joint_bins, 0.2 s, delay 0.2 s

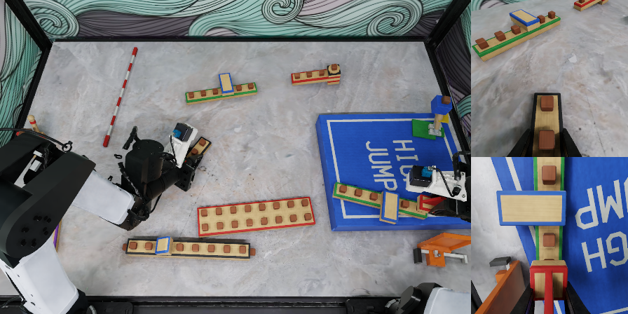R joints -31 85 56 -67 -13 -107, 207 -386 96, 6 24 -97, 97 -26 0, 30. L joints -25 111 28 51 6 4, 360 109 16, 71 -47 -52, -55 -84 1, 31. Camera -3 7 717, 45 0 -89, 0 -100 0

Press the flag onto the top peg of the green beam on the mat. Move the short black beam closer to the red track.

128 128 130 126 127 128 48 127 127 128 127 127 129 47
